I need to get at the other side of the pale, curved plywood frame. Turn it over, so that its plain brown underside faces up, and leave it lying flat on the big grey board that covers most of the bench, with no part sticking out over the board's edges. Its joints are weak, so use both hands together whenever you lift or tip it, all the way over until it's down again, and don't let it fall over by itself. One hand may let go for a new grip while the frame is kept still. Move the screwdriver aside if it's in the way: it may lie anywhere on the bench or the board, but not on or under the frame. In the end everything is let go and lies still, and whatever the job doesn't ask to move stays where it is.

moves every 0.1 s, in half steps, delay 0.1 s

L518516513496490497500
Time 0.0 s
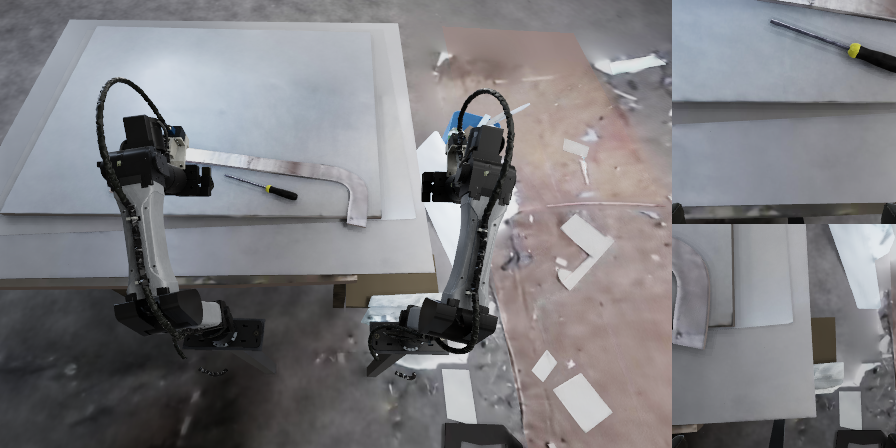C562 R565672361500587549600501497093 L416673365501588547600498501093

L535532525493480495500
L551548540489470492500
L548554547489462492500
L538548546491458493500
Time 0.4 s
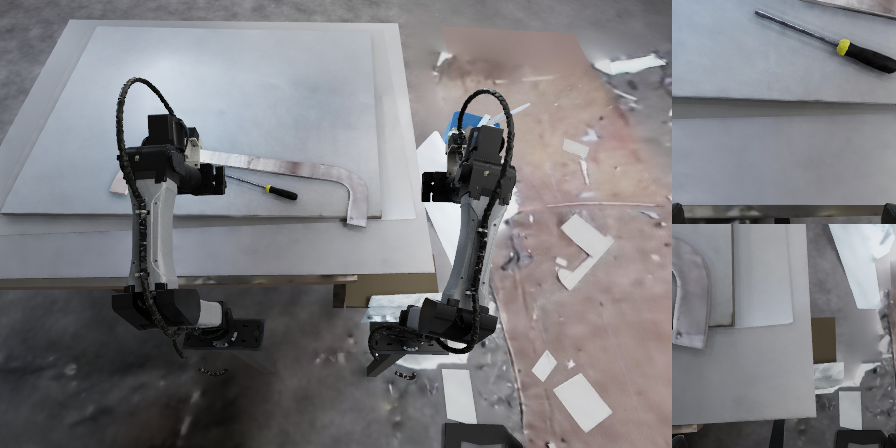C562 R565672361500587549600501497093 L424678368501591542600496506093

L536546546493454493500
L538546546493452493500
L536544542493456493500
L538548542491454493500
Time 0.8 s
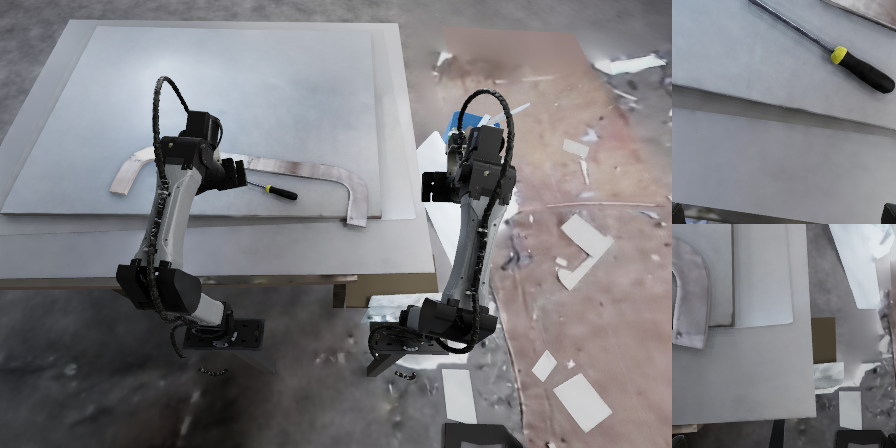C562 R565672361500587549600501497093 L432686374498593536597494523093

L538550544491452493500
L535542539493458495500
L538538542493456493500
L540534544495454493500
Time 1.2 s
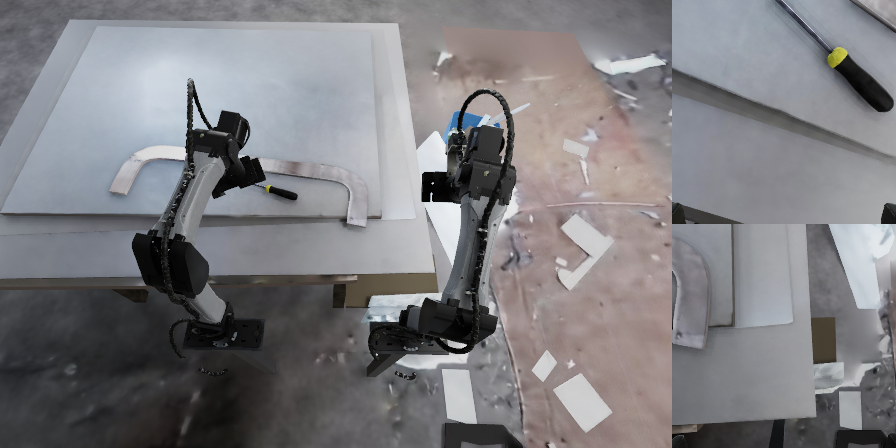C562 R565672361500587549600501497093 L439696380495596527591493541093

L537526540497458493500
L539536538493458493500
L539542536491454493500
L534534531491460495500
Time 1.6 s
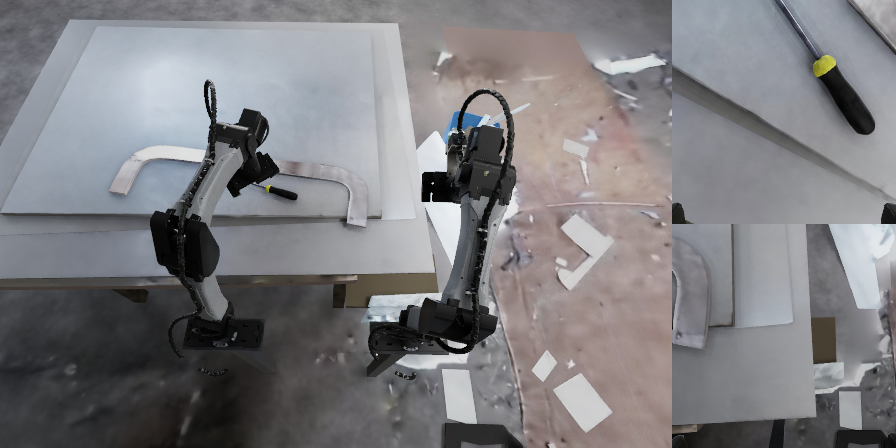C562 R565672361500587549600501497093 L446703386494597522581492558093

L536540528489458494500
L540544528487456494500
L533534521489464494500
L538544518483460491500
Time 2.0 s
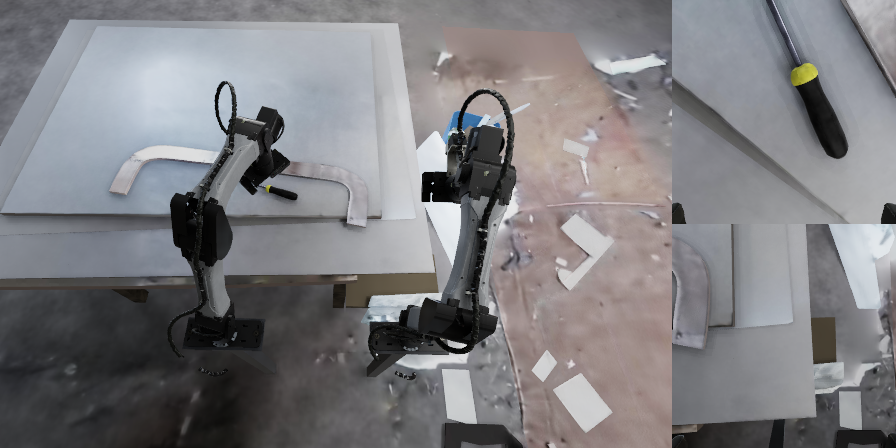C562 R565672361500587549600501497093 L453710393494598517569492572093

L536544513481458491500
L533534511485464492500
L532538505483466493500
L527534498483470493500
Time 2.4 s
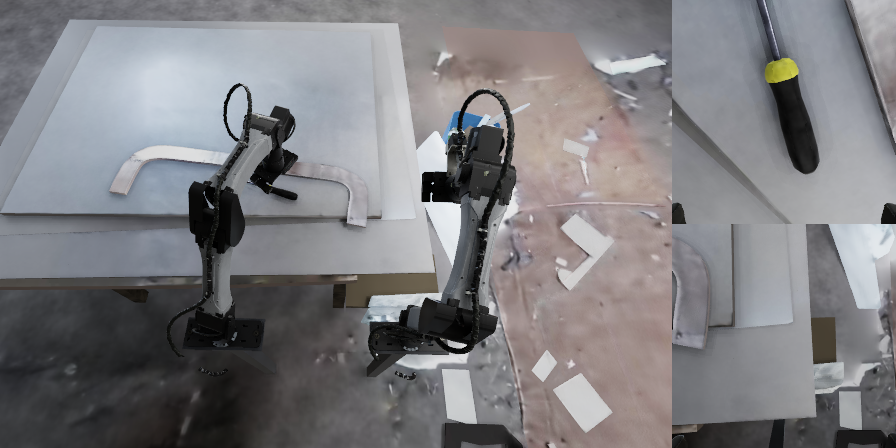C562 R565672361500587549600501497093 L459717398496599511555493583093

L526530502485472494500
L521530497484476496500
L513520492484482498500
L512516490486484498500
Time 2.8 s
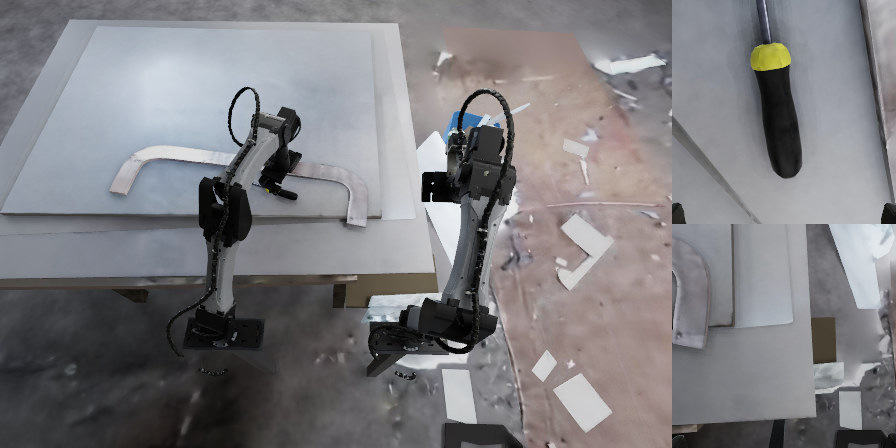C562 R565672361500587549600501497093 L463721401498600507544494590093

L510514489486486500500
L510518487486486500500
L510520487486488500500
L510522485486488500500
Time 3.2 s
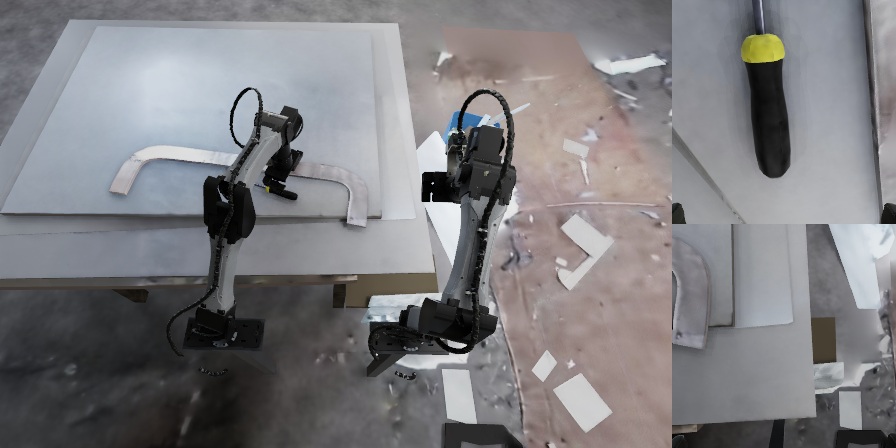C562 R565672361500587549600501497093 L465723402500600505537495593093

L510518487486488500500
L508514487488492500500
L504510484488494500500
L499508480490496502500
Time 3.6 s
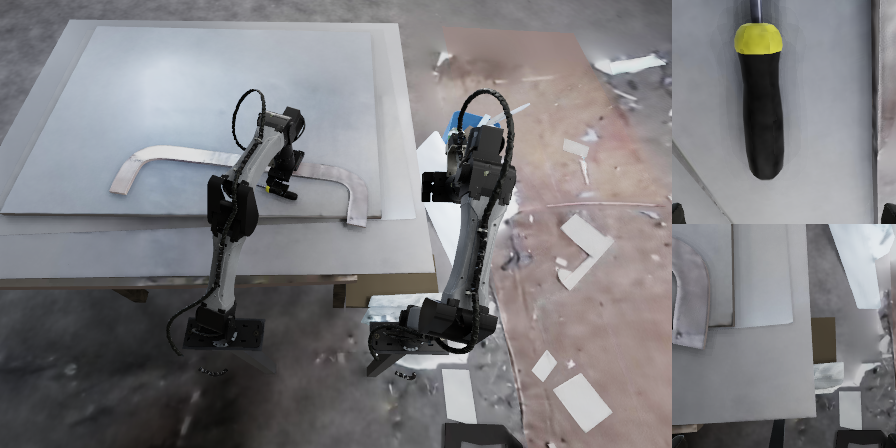C562 R565672361500587549600501497093 L466725403501600503533496594093

L499506482490498502500
L499506482490498502500
L499506482490500502500
L499508482490500502500
L498506484490500502500
L498506484490500502500
L498508484490500502500
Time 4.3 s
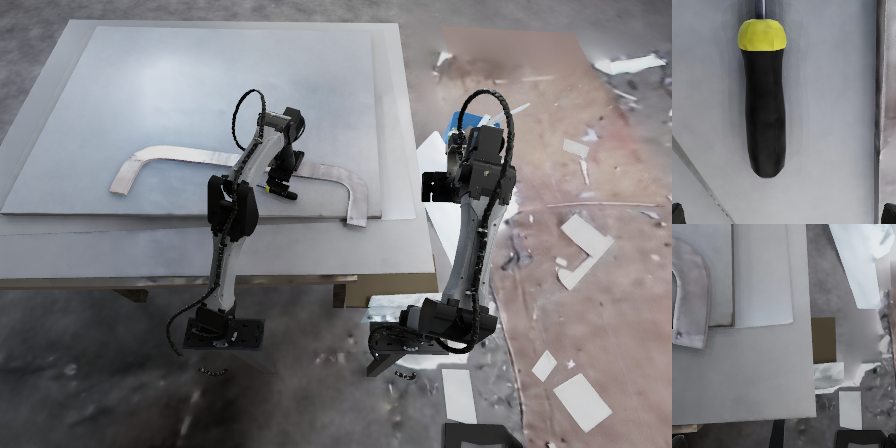C562 R565672361500587549600501497093 L466724403501600503532497595093

L499508482489500504500
L497508481489500504500
L496508483489500504500
L498508484491500505500
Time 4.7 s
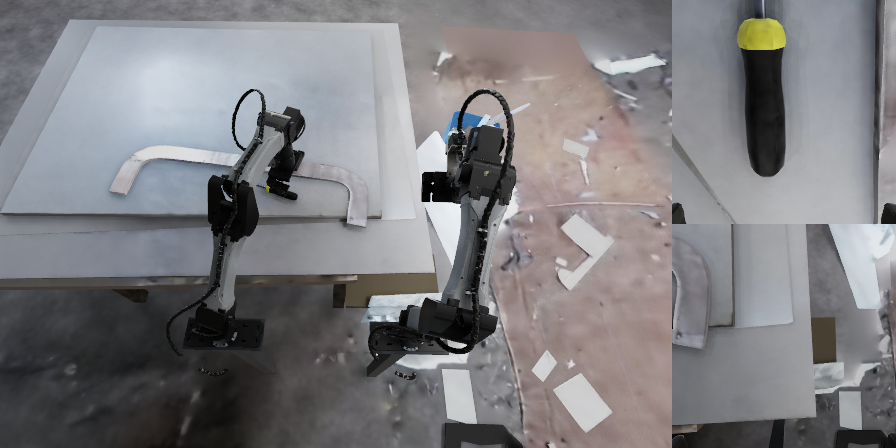C562 R565672361500587549600501497093 L466724403501600503532497595093

L498508484492500503500
L496510483492500503500
L496510483491500505500
L496510483491500505500
L496508483492500503500
L496508483492500503500
L496508483492500503500
L496508483492500503500
L496508483492500503500
L496508483492500503500
L498508486492500503500
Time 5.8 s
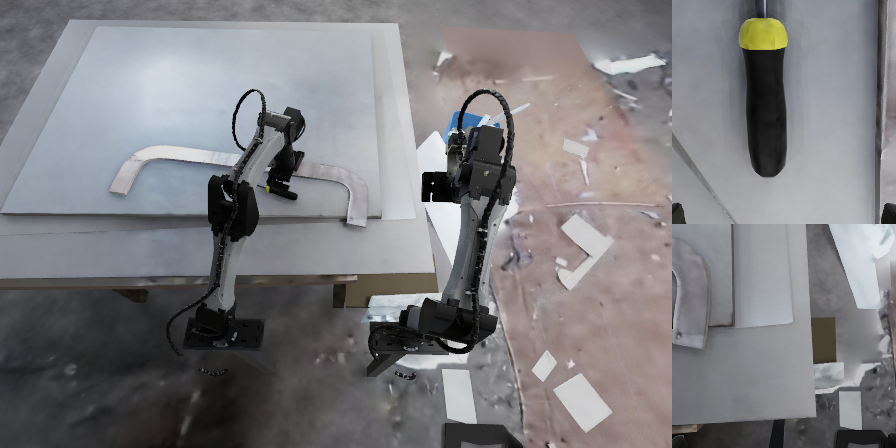C562 R565672361500587549600501497093 L466725402501600502532498595093

L498506488493500503500
L499506492
L501506496
L501504496
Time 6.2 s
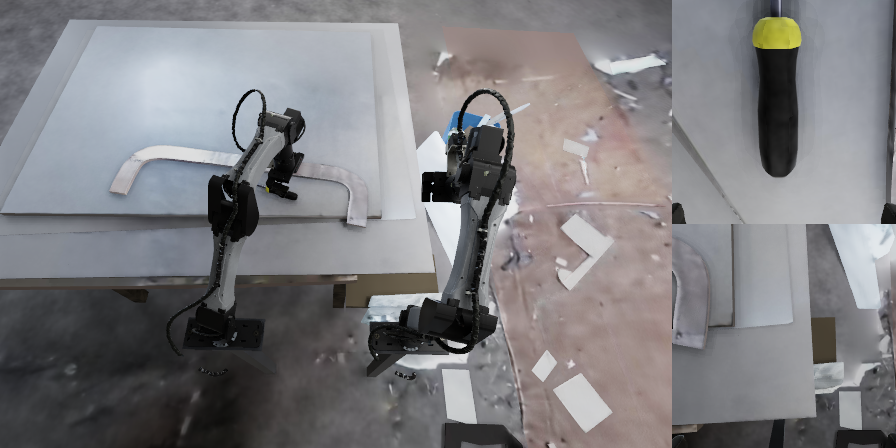C562 R565672361500587549600501497093 L466725401500600500532500595093

L500504498
L481522503498500502473
L464540509498500502473
L458556512498500502485
L460554522
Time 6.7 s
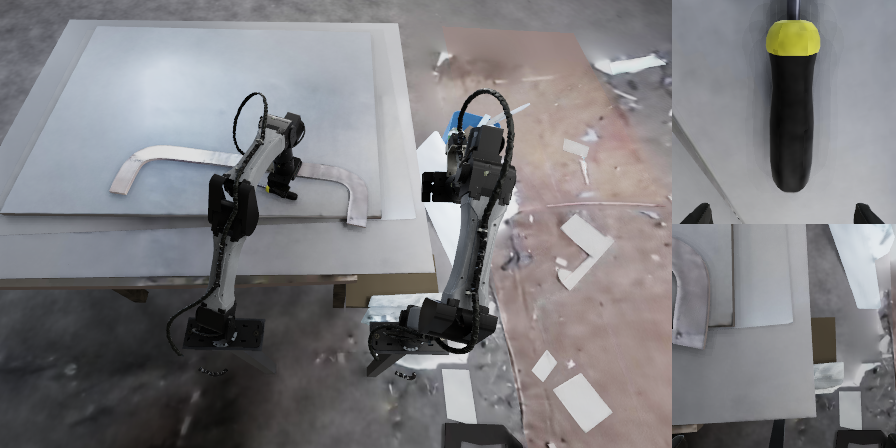C562 R565672361500587549600501497093 L464729399499600496532505595067

L472546528510502498500
L484542526510504498500
L494534525512504498500
L496526528513504496500
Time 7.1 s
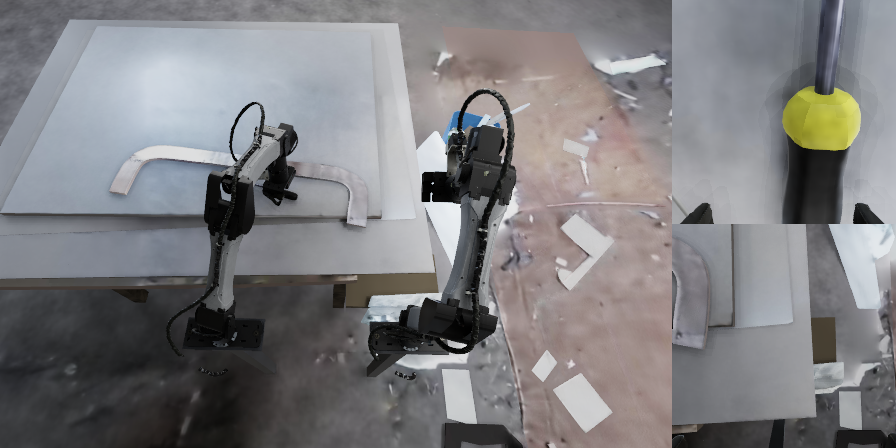C562 R565672361500587549600501497093 L460739399498600493531507595067

L495516523510504498500
L495506521508502497500
L495506519508502497500
L495506519508502499500
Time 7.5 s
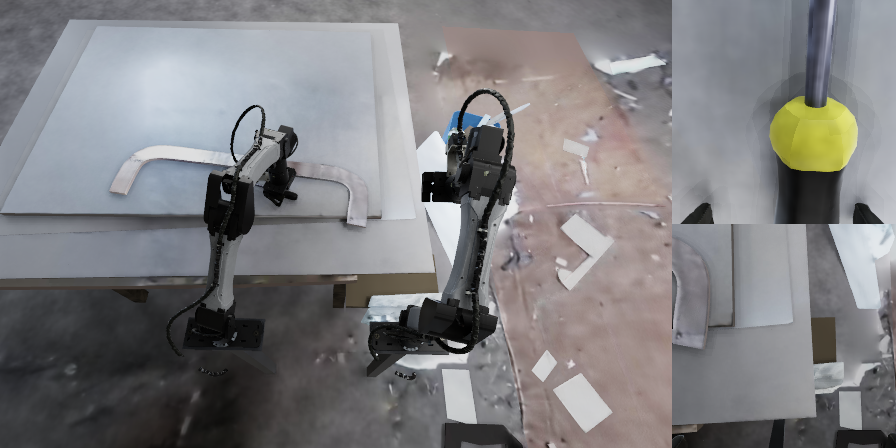C562 R565672361500587549600501497093 L460741400499600495532505595067

L495506519508502499460
L493506519506502499460
L492504513504502499460
L491504507502502500472
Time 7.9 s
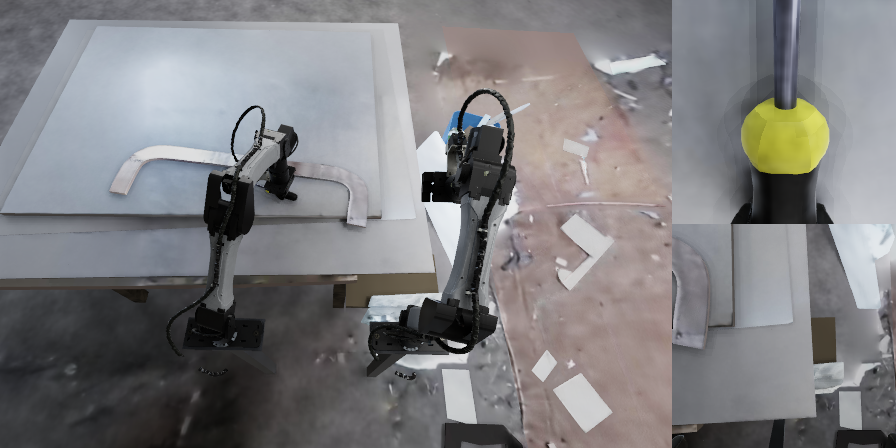C562 R565672361500587549600501497093 L460741402500600498532502595027

L489504504502502500474
L489504504502502500474
L489504504500502500474
L489490504
L491474505
L489442504
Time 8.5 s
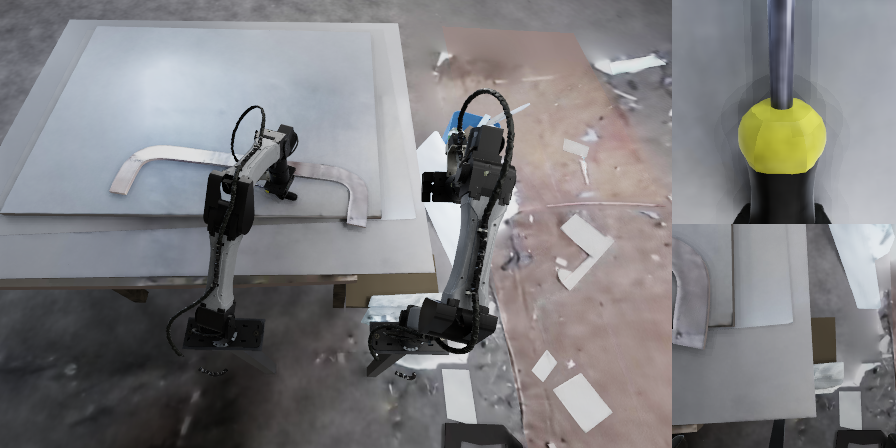C562 R565672361500587549600501497093 L460741401500600498532502595027

L491410507
L491424509
L490454501
L487486492
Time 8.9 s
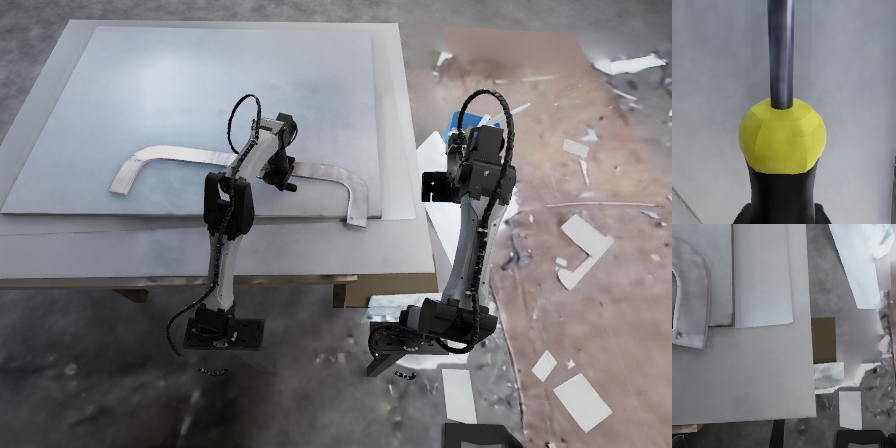C562 R565672361500587549600501497093 L461731403501600500533499595027

L487492494
L490492502
L491492507
L491492507
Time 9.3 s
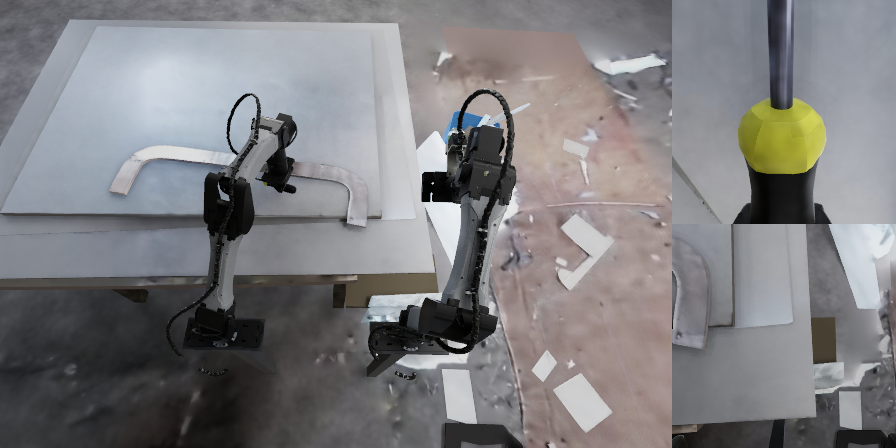C562 R565672361500587549600501497093 L460731402500600497533503595027

L491492509
L491492509
L493492509
L493492509
L493492509
L493492509
L493492509
L493492509
L495494505
L498496502
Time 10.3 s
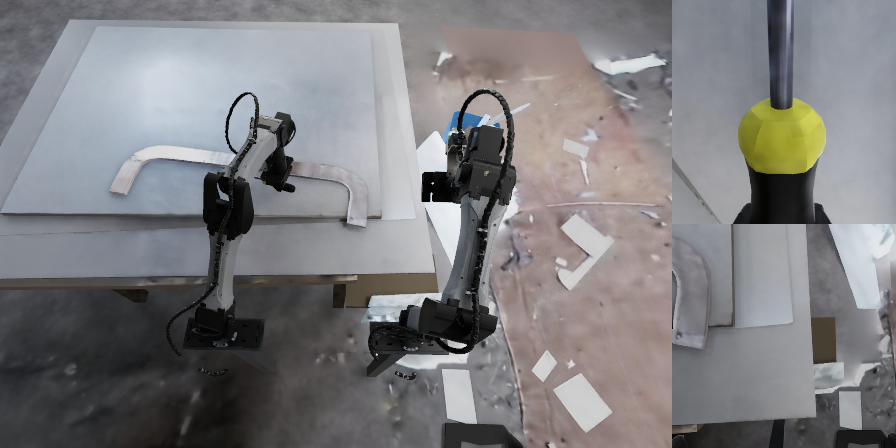C562 R565672361500587549600501497093 L459730402500600498533502594027

hold
hold
L496494473
L492492444
L488486419
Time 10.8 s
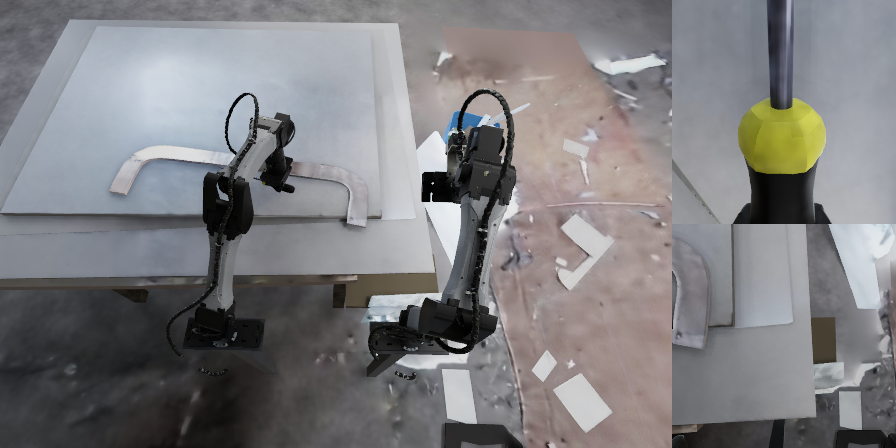C562 R565672361500587549600501497093 L459732400499600495533505594027

L493464422512498498490
L497454437519498495490
L501466437519498495490
L502484434515498496490
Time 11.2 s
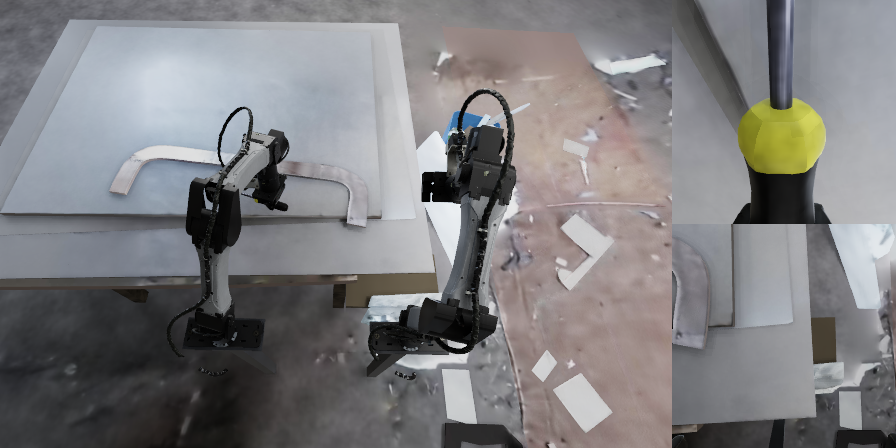C562 R565672361500587549600501497093 L455731385498600492533508594027

L501496427512498498490
L501504427512496498490
L500508431513496496490
L499512437513496496490
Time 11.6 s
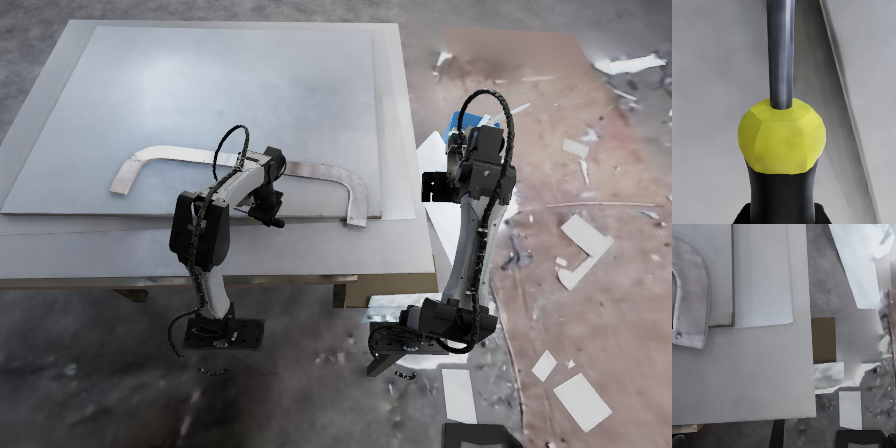C562 R565672361500587549600501497093 L453733370498600492534508594027

L500528447513496496490
L503540454513496496490
L506548471513496496490
L508546489513496496490
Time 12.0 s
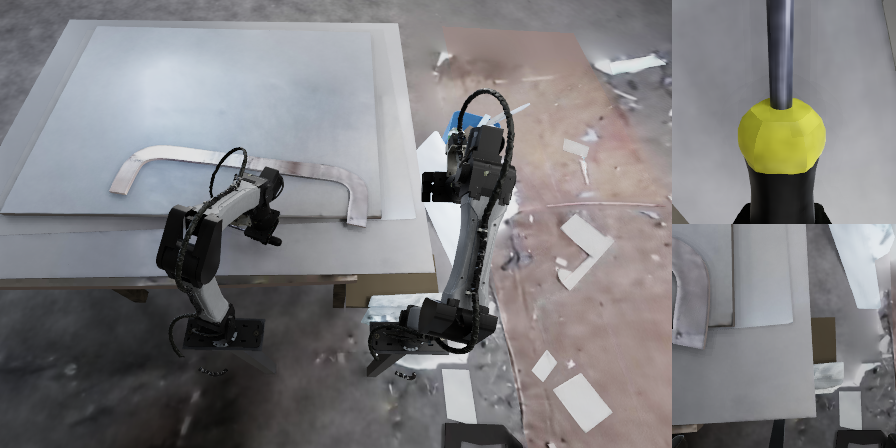C562 R565672361500587549600501497093 L451739359498600492534508594027

L511536508515496496490
L512530514515496496490
L510520512510496498490
L507512505508496499490
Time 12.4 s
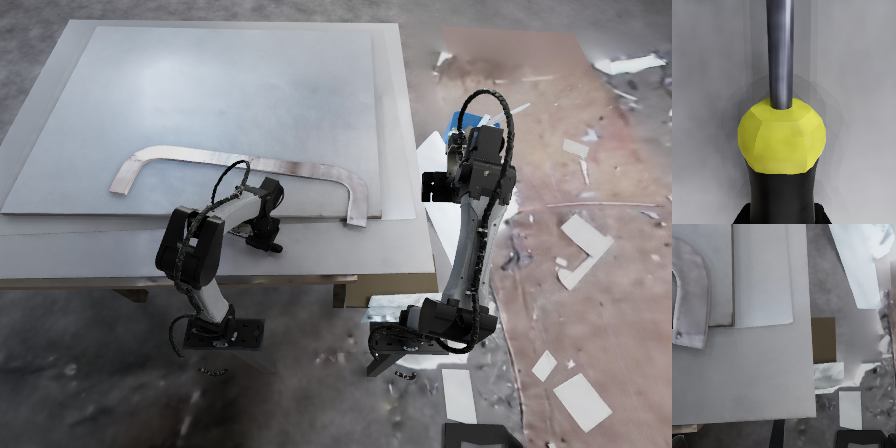C562 R565672361500587549600501497093 L451745358499600496533504594027

L506508503
L504508499
L503506496
L503506494
